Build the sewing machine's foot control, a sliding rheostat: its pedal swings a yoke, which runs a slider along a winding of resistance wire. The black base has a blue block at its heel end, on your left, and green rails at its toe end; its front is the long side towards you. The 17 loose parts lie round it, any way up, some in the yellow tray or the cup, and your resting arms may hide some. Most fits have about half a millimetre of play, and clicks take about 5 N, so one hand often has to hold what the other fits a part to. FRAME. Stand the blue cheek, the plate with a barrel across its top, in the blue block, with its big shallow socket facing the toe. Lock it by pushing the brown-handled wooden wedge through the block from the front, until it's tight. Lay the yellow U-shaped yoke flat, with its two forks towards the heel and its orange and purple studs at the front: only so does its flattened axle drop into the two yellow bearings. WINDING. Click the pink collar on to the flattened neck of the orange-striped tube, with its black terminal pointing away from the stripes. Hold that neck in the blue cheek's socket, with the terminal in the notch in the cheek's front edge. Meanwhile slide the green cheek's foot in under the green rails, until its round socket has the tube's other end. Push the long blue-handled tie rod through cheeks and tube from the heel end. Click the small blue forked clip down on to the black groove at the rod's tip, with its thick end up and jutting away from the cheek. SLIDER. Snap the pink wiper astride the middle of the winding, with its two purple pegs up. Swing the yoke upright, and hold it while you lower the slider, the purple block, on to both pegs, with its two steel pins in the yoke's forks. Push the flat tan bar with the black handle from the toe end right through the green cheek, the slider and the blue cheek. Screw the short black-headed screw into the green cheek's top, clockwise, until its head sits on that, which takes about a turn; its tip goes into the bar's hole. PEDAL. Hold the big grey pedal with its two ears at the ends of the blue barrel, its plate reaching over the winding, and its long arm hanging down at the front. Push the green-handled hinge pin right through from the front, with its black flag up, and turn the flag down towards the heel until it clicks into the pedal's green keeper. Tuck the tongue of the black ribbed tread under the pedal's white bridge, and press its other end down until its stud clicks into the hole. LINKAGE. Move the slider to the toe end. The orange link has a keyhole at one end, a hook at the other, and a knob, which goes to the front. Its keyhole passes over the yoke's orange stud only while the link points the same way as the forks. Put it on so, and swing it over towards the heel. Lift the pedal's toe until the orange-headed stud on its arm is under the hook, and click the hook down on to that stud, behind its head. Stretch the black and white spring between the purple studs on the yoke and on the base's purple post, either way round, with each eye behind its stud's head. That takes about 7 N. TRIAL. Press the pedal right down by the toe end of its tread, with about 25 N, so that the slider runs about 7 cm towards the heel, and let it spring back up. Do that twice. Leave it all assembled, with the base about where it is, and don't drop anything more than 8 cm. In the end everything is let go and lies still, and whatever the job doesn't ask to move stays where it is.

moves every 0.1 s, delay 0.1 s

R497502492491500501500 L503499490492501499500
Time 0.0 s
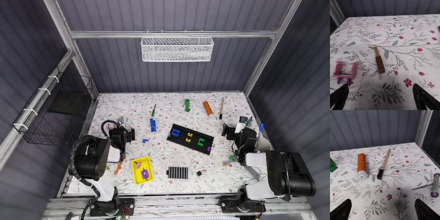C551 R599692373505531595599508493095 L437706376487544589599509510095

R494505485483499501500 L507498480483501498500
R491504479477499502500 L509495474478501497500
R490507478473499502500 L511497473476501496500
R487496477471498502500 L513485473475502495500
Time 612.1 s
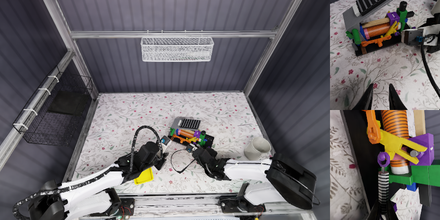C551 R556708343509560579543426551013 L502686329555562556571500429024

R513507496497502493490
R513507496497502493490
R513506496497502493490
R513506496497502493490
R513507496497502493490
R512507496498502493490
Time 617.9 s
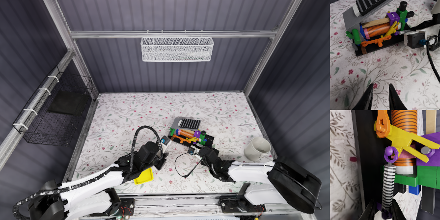C551 R559710345503560580532424556027 L502686329555562556571500429024

R494494504502499504500
R501493490499500502500
R507492476495502499500
R508493473495502498500
R500479481490504501500
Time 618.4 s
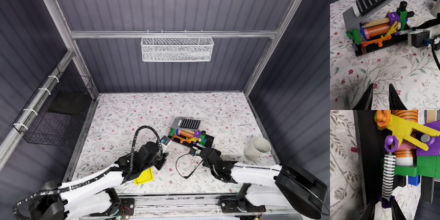C551 R563709339507563577529425559027 L502686329555562556571500429024

R489462493486506506500
R476437510485510512500
R467425518484511517500
R470431519481513517500
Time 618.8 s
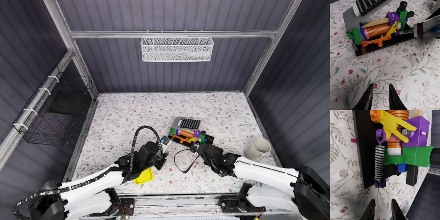C551 R561697340513571569534432565027 L502686329555562556571500429024

R472441515478512516500
R472454513478513516500
R472461513479513516500
R472472512480514516473
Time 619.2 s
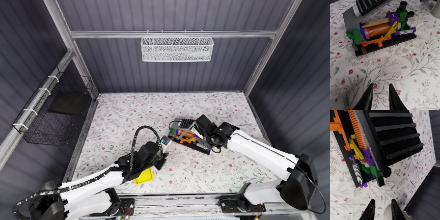C551 R556678349516584552551448568027 L502686329555562556571500429024

R472478512481515516473
R473483511482517515490
R473485510482518515500
R474487510487514514500
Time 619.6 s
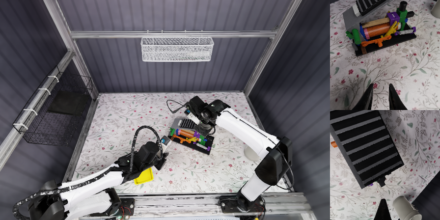C551 R551673356518593531567465566000 L502686329555562556571500429024

R477489508492510513500
R479490505496506511500
R478489507499504511500
R477489510501503511500
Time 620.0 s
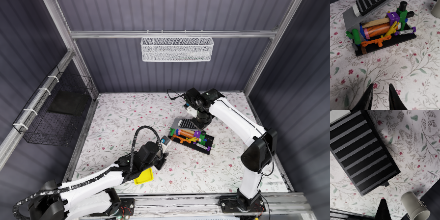C551 R549671359518597519575474561000 L502686329555562556571500429024

R477490512501503511500
R477490513502503511500
R477490513502503511500
R479491511503502510500
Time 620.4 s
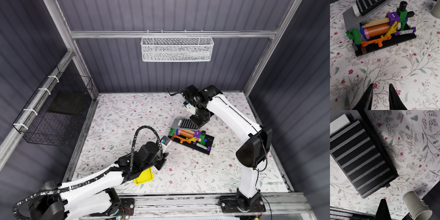C551 R548671361517597517578477558000 L502686329555562556571500429024

R480491508503501510500
R481492506503500510500
R481492506504499510500
R480492508504499510500
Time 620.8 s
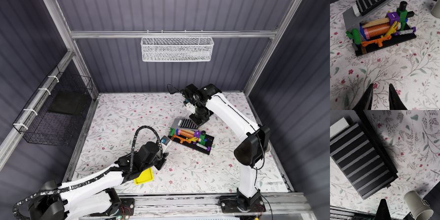C551 R548671361517597515579478557000 L502686329555562556571500429024

R480492508504499510500
R482492508504499509500
R487495506503500506500
R492499503502500503500
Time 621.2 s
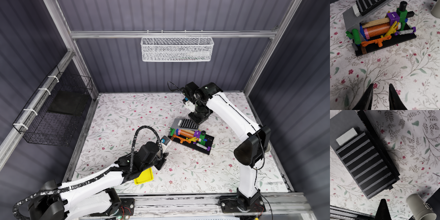C551 R545669362511598517580481557000 L502686329555562556571500429024

R496500502
R499501501
hold
hold
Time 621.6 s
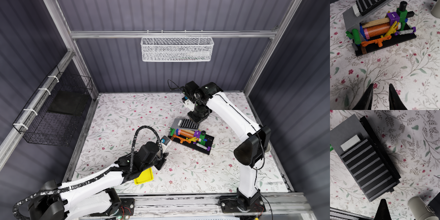C551 R544668363509598519581482556000 L502686329555562556571500429024

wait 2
R497508500500499500500
R495513501501499501500
R494516501
R494511502502499502500
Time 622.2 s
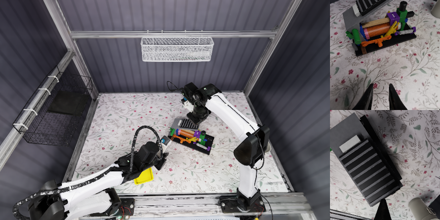C551 R543672363509598518581482557000 L502686329555562556571500429024

R496505501502499502500
R498502499
R500502496500499500500
R502502494499499500500
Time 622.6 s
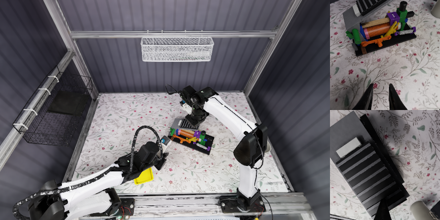C551 R542676364509598518580482557000 L502686329555562556571500429024

R502504493498499499500
R503505493
R502504493497499499500
R502504493497499499500
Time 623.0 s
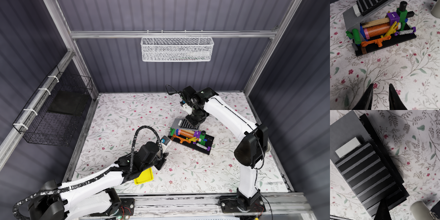C551 R542676364509598518580482557000 L502686329555562556571500429024

R502504493497499499500
R502504493497499499500
R502504493497499499500
R502504494
R501503494
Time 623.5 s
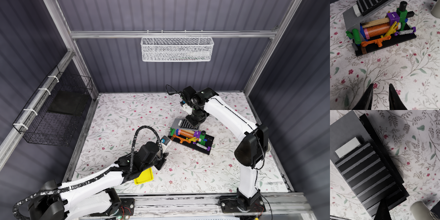C551 R542676364509598519580482557000 L502686329555562556571500429024

R501503495
R501503495
R501503495
R501503495
R501503495
R501503495
R501503495
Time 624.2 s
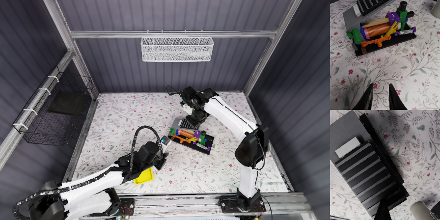C551 R542676364509598519580482557000 L502686329555562556571500429024

R501502495
R501503496
R501502495
R501502495
R501502495
R502515489492500498500
R503528483486500497500
R505540485486500496500
R506552487485500496500
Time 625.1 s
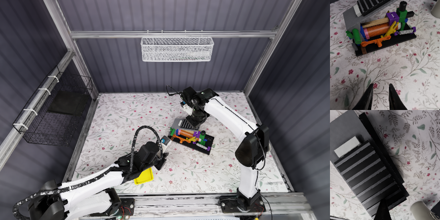C551 R543677364509598519580481557000 L502686329555562556571500429024

R506559491487500497500
R505562495489500498500
R501556499492500500500
R500547498493500501500
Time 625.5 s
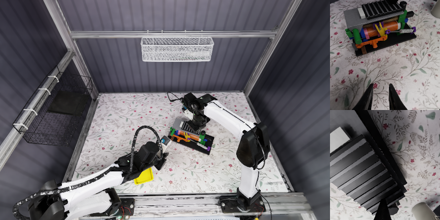C551 R546687362513598514580481557000 L502686329555562556571500429024

R500542497493501501500
R501544497492501500500
R501547496491501499500
R502549494490501498500
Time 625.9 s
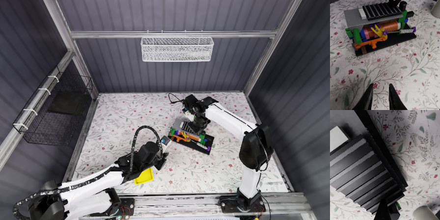C551 R547688362511598517580481557000 L502686329555562556571500429024

R502551493489501498500
R503552492488501497500
R504554491487501497500
R505554491487501497500
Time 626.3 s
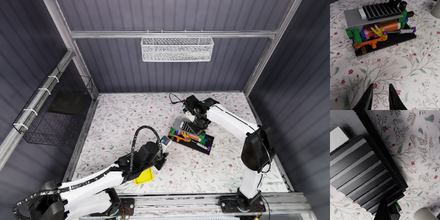C551 R547688362510598520580481556000 L502686329555562556571500429024

R504554491487501497500
R504554491486501496500
R504554491486501496500
R504554491486501496500
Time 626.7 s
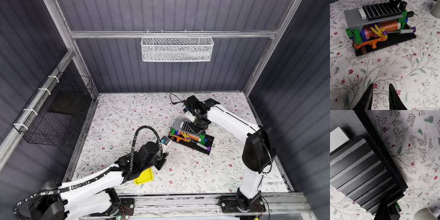C551 R547688362509597521580481556000 L502686329555562556571500429024

R504554491486501496500
R504554491486501496500
R504554491486501496500
R504553491486501496500
R504554491486501496500
R504554491486501496500
R504554491486501496500
R504553491486501496500
R504553491486501496500
R500500500500500500500
hold
R499501501
R501504502
R501504502
R501505502
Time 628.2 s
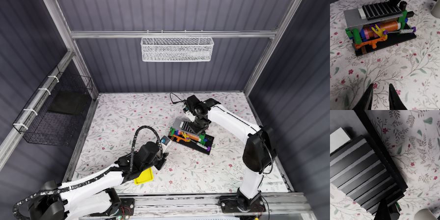C551 R546687362508597521580481556000 L502686329555562556571500429024

R501505502
R502487495494501496500
R503468488490501494500
R495450498493501496500
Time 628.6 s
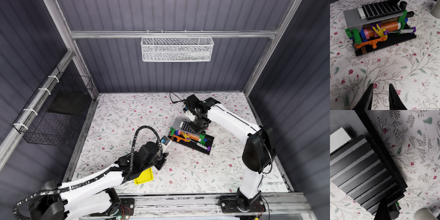C551 R546685362509598519580481557000 L502686329555562556571500429024

R488441508499501500500
R493458507
R501477502
R507491498500503498500
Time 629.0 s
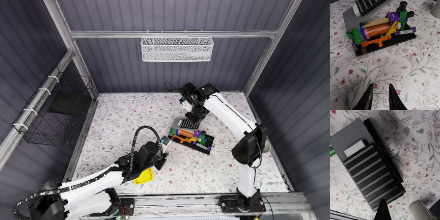C551 R542671363508598516579484559000 L502686329555562556571500429024

R504493503502503499500
R501492507504502500500
R500492509505502500500
R499492510505502501500
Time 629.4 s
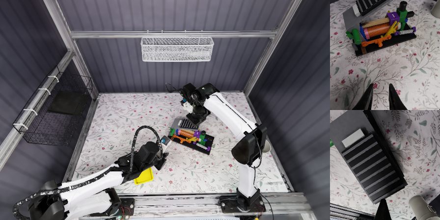C551 R543671362510599513580484558000 L502686329555562556571500429024

R499493508504501501500
R501496506503501500500
R502498504
R502500503
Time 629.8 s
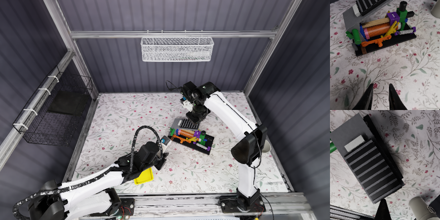C551 R542670363509598516580484557000 L502686329555562556571500429024

R501500503
R500500502
hold
hold
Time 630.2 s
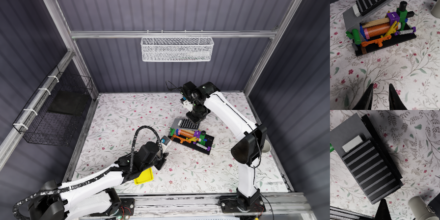C551 R542670363510598516580483557000 L502686329555562556571500429024

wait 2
R499506502502500501500
R499511503504500502500
R499514503504499503500
R499506503505499504500
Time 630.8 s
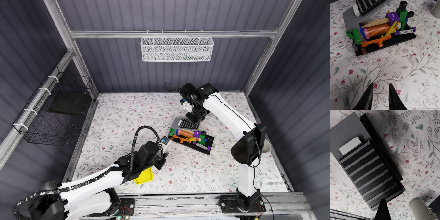C551 R542674364511598515580482557000 L502686329555562556571500429024

R499497502505499504500
R500498498502499502500
R502501494
R503503492498499500500
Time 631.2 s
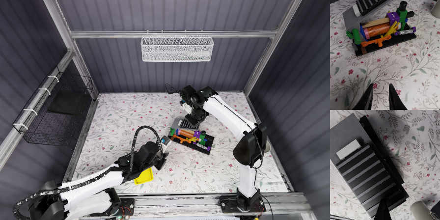C551 R542675365509598518581482556000 L502686329555562556571500429024

R504505491497499500500
R504505491497499499500
R503504491497499499500
R503504491497499500500
